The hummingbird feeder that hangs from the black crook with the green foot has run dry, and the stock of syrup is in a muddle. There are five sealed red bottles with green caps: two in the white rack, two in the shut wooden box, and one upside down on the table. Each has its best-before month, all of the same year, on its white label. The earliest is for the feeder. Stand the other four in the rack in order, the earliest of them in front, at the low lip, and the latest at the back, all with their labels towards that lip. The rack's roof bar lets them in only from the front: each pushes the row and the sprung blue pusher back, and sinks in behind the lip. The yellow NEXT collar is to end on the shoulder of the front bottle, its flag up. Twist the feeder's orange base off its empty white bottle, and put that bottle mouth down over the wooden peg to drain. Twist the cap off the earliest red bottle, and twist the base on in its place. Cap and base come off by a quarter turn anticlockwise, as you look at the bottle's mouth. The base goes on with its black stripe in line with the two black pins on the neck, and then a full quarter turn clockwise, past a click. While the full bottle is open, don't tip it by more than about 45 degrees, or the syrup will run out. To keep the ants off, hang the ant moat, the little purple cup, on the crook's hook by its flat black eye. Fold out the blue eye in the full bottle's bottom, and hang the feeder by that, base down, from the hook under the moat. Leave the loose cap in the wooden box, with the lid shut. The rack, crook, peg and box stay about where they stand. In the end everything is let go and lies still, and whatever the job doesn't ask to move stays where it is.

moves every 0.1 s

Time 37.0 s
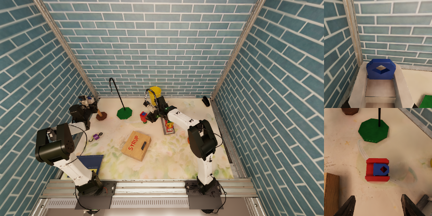C551 R473669371436567536550501587069 L365658394489517598599499511060

R478530512 L501499500500500500516
R479530512 L503487500504501501500
R484522513 L504481500506502502500
R491507512503502502500 L503482500506502502500
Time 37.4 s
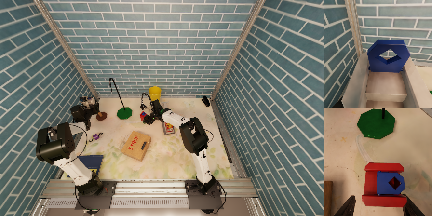C551 R467680372436570533549503587069 L365661394488520597599499513068

R492502512504502502500 L503482500506502502500
R492502511504502502500 L503484500505501502500
R491506511503502501500 L503487499504501501500
R492510508 L502490499
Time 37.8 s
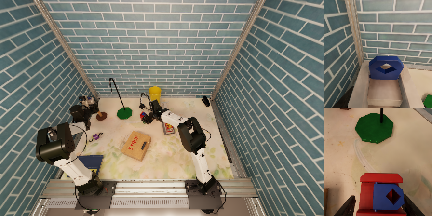C551 R464681375435568535550502587069 L365657394488515598599500512068

R494509507 L501494499
R495507507 L502500499
R495506508 L502504499
R495506508 L501504499
